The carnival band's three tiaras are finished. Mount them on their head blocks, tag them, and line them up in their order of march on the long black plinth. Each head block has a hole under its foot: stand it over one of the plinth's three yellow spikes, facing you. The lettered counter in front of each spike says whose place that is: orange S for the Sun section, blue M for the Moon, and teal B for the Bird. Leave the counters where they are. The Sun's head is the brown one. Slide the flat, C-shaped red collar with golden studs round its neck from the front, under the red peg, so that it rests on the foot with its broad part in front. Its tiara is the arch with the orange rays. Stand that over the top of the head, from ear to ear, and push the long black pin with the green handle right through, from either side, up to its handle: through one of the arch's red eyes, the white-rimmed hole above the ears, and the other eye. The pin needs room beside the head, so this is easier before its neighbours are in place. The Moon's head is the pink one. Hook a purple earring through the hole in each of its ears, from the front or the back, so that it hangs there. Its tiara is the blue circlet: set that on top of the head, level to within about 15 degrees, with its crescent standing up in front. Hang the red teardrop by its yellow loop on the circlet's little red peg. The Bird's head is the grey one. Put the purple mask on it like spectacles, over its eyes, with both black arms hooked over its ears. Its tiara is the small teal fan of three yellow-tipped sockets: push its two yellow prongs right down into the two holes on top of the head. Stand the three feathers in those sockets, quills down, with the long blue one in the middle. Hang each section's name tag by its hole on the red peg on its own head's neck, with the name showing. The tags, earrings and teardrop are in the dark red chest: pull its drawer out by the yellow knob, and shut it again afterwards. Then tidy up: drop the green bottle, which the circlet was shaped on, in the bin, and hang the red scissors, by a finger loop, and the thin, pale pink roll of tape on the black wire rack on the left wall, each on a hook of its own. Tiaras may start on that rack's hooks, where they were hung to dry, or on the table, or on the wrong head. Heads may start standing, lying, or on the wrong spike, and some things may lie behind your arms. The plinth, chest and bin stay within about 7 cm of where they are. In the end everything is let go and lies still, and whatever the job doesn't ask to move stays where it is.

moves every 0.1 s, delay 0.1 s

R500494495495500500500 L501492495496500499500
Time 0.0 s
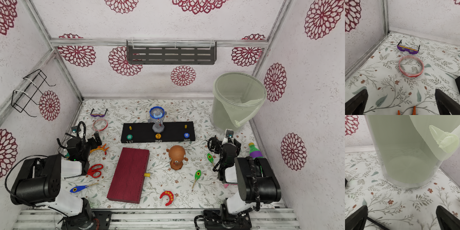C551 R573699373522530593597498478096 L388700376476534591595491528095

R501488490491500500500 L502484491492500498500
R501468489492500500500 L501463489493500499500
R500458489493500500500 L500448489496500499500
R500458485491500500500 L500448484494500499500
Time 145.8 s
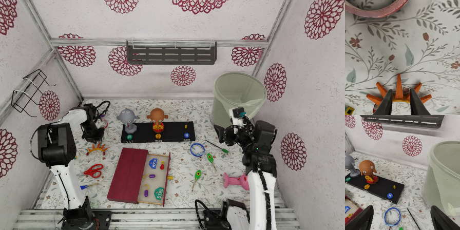C551 R555645357461534586591502540080 L397717374500600496600500504023

L497515492495501500500
L497513492496501500500
L498513492496501499476
L497513492496501500476
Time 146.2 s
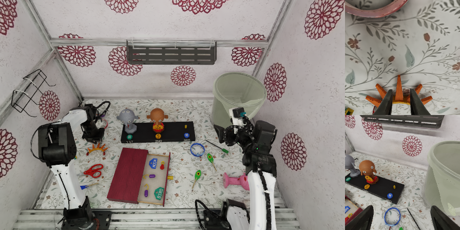C551 R555645357461534586591502540080 L397717374500600496600500504008

L498512493496501500492
L498508495
L499504497
L499504497
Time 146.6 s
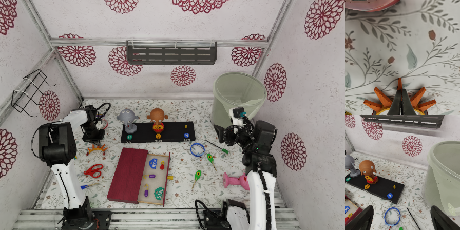C551 R555645357461534586591502540080 L397719373500600494600500503000

L499504497
L499504497
L499503498
L499503497
L499503498
L499503498
L499503498
L499503498
L499503498
L499503498
L499503498
L499503498
L499503498
L499503498499499500524
L499503498499499500524
L499503497499499500517
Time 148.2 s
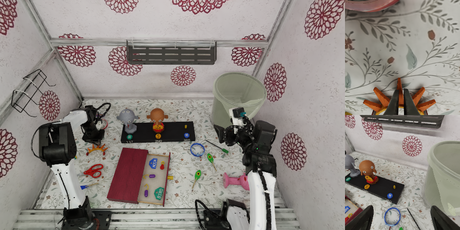C551 R555645357461534586591502540080 L397719372501600494600499503022

L497503497
L496503497
L496503497
L496503497
L497503497
L496503497
L496503497
L497503497
L497503497
L496503497
L496503497
L496503497
L497503497
L496503497
L496503497
L496503497
L497489498
L498474498
L498464500
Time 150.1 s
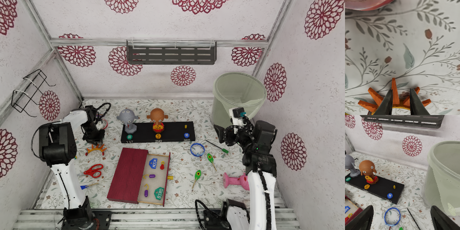C551 R555645357462534586591502540080 L397719372501600492600499503023

L499455503
L500460507
L501469504
L502477502
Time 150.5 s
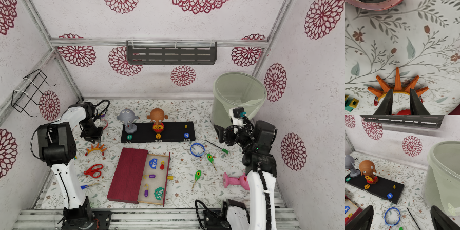C551 R555645357462534586591502540080 L396713372500599490600500503023

L502479504503500500500
L502479506504500500500
L501479507505500500500
L502482507505500501500
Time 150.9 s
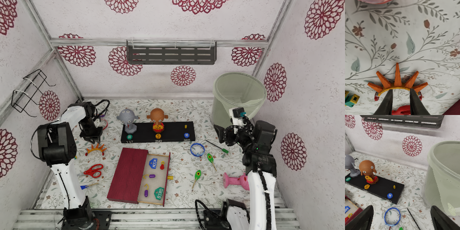C551 R555645357462534586591502540080 L396711372500599489600500503023

L502486504504500500500
L501487503504500500500
L500489503503499500500
L501494503
